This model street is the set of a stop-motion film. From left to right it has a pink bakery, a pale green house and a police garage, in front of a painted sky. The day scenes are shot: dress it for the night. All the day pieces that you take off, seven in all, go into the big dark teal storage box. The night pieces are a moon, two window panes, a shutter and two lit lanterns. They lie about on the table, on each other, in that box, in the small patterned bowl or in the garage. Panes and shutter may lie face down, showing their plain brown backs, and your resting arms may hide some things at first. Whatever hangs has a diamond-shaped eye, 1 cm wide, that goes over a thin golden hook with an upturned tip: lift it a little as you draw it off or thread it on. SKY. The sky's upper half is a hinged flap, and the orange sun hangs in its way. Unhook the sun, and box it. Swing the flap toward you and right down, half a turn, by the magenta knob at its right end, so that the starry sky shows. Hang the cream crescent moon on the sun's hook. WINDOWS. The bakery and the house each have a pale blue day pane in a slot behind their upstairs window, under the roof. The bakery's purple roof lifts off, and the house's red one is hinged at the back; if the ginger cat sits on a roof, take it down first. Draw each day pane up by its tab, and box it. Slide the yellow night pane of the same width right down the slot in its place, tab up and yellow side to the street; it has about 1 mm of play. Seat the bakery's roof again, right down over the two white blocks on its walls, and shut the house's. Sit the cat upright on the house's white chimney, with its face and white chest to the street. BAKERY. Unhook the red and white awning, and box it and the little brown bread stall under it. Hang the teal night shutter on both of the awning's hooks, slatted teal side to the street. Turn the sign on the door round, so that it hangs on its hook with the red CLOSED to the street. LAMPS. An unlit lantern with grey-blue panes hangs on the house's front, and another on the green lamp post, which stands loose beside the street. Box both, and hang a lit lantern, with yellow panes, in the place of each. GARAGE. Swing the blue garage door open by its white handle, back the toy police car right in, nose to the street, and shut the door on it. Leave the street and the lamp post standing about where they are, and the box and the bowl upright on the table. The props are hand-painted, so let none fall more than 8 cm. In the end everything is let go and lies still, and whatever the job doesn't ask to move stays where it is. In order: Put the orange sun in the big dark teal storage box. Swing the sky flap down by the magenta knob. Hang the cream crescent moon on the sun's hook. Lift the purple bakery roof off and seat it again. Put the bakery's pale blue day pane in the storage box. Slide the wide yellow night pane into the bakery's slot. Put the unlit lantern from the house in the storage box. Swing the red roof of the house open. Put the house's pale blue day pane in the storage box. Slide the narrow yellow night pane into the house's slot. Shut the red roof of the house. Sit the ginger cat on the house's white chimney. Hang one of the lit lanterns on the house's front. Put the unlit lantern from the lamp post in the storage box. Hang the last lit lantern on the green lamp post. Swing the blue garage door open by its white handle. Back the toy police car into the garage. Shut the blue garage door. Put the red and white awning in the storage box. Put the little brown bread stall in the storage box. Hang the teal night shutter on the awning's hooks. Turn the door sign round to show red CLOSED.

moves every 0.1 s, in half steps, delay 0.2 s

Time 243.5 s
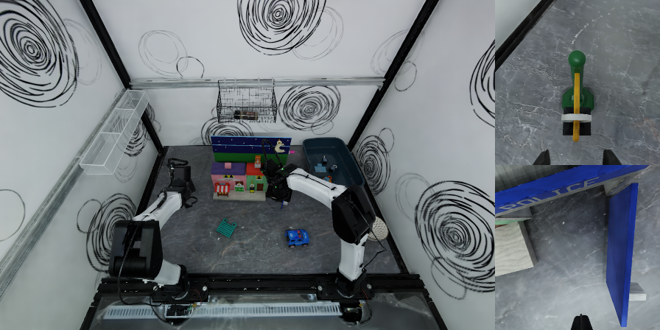C550 R532710368497598521595509470000 L419691378465570562588502548036

R569502499511470494500
R578480500512460497500
R573472505514454497500
R565480507511450496500
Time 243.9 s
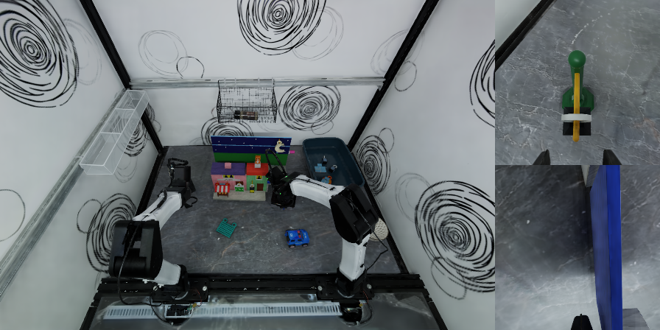C550 R541716365497598520597508479000 L419691378465570562588502548036

R558490512509452494500
R556494513507454492500
R541492510505466493500
R529490502505474493500
